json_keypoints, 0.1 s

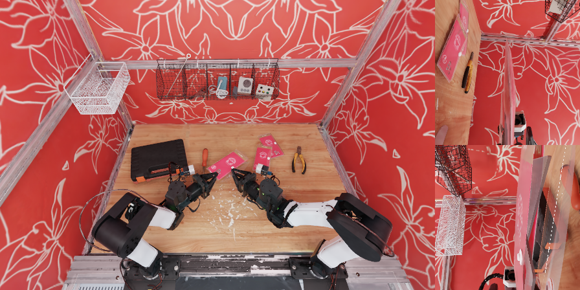R 305 -8 168, 77 63 -11, -8 -7 -99, 22. L 301 72 155, 66 -75 -2, 7 3 100, 9. Camera -133 58 875, 64 0 -77, 0 -100 -1
{"right": {"points": [212.5, -83.2, 181.2, 306.9, -6.6, 189.1, 303.4, -9.4, 147.5]}, "left": {"points": [222.3, 162.2, 158.0, 302.3, 72.4, 169.5, 300.3, 71.6, 140.9]}}

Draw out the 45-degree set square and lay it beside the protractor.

{"right": {"points": [212.5, -83.2, 181.0, 306.9, -6.6, 189.3, 303.4, -9.4, 147.3]}, "left": {"points": [219.4, 166.0, 156.9, 300.0, 76.9, 167.5, 298.2, 75.8, 142.3]}}
